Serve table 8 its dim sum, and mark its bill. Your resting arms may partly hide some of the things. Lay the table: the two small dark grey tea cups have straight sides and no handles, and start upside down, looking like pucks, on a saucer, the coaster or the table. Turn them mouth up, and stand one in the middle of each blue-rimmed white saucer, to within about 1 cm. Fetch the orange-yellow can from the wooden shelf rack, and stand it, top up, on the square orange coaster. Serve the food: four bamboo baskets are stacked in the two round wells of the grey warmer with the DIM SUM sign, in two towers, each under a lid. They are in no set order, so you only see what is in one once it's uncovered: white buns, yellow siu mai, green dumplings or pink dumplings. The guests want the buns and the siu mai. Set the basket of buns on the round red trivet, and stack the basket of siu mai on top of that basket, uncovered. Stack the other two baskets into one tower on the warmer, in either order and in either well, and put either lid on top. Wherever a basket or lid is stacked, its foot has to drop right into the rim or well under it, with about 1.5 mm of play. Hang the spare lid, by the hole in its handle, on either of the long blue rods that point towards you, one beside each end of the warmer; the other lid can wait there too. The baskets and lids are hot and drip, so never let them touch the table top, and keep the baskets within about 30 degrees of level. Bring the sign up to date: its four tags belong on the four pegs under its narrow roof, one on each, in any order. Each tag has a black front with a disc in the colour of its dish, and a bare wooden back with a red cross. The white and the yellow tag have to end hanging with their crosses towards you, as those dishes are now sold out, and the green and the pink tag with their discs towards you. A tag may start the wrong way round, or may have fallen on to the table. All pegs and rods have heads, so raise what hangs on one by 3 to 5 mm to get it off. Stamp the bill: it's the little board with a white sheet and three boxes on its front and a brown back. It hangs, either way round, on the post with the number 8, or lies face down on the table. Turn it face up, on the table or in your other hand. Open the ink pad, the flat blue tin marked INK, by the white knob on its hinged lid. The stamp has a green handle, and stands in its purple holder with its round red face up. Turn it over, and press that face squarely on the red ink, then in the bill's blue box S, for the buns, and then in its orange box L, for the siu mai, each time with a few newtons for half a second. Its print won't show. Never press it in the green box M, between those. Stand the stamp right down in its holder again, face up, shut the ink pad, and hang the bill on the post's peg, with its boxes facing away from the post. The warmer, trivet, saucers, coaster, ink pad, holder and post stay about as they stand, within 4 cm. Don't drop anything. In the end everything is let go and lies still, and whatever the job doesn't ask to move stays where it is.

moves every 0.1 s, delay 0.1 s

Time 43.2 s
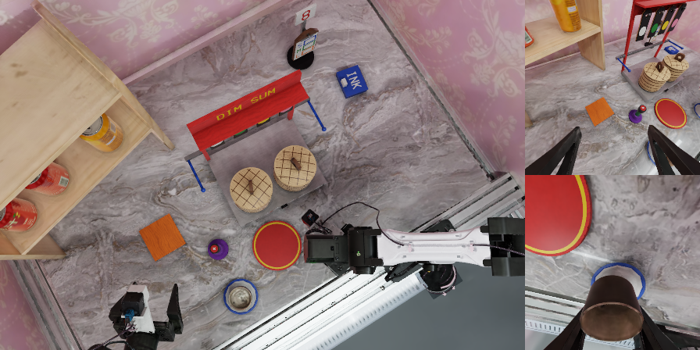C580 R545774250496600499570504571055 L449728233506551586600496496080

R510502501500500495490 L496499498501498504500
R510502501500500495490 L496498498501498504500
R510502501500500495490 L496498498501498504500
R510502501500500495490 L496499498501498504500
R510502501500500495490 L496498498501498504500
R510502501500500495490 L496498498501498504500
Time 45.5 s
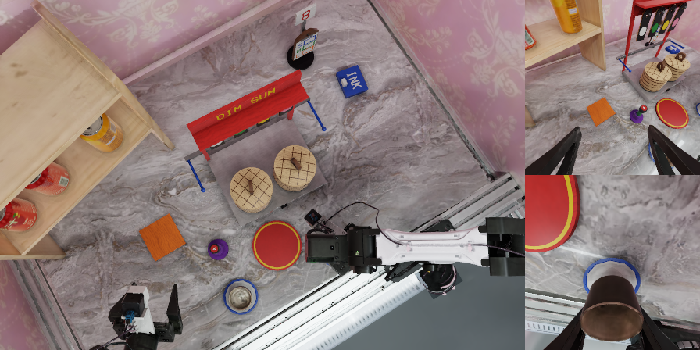C580 R548775250501600499570500571055 L448728233504551586600498497080

R501515496 L487493553510476506500
R496514497 L475485560515467507500
R492510499500500504490 L463471570521458508500
R491508500500501504490 L459461575525454508500
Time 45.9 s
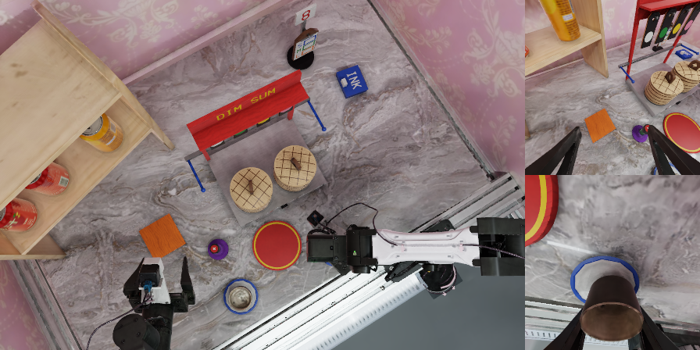C580 R551780250504600498570498571055 L451731251490547588600503509080

R492505499500501504490 L459457578529452508506
R492503499500500503490 L459449578532450509506
R494502499500500502518 L459444574534451510505
R495502499500500502518 L461445570534453510500
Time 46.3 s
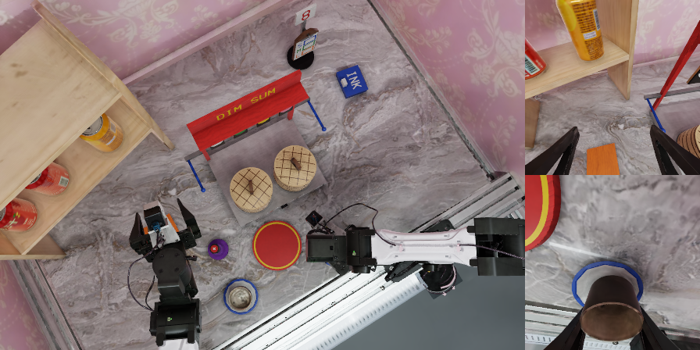C580 R550781250503600498570500571058 L446731279455534583589509544086

R495501499500500502514 L460455550528462507500
R495501499 L461465532522472505500
R494480500500500503500 L469472511516482502500
R492460500500500504500 L476476504512488501500
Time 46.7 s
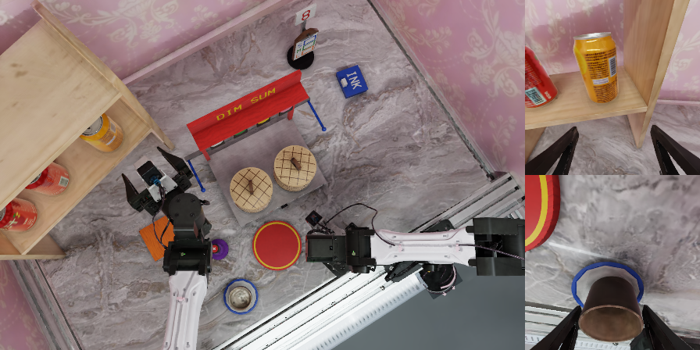C580 R550779250503600498570499571071 L437724296433516572573505568086

R495443513505498510500 L481483502509491501500
R499436526510496515500 L484488504506494500500
R512443544518493520500 L488492503505495500500
R517451555524490523500 L491492501504495500500
